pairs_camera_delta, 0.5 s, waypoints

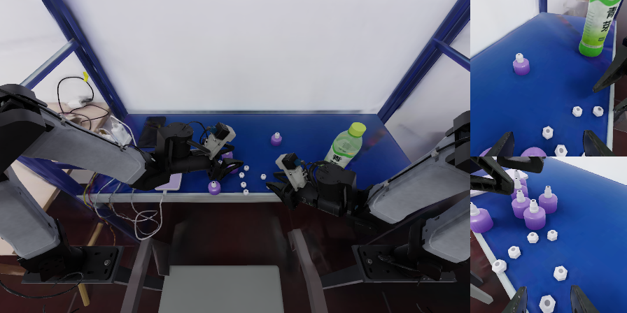R 112 69 578, -70 -22 68, 64 -62 46, 39. L 0 -1 572, 86 -9 50, 40 72 -57, 59. Camera 550, -1 -60 -80

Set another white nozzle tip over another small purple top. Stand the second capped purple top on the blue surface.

R: position x=+0 y=+0 z=+0 grip=-1 | L: position x=-61 y=+53 z=-31 rotation rx=+0.4 ry=-6.9 rz=-10.0 grip=+1
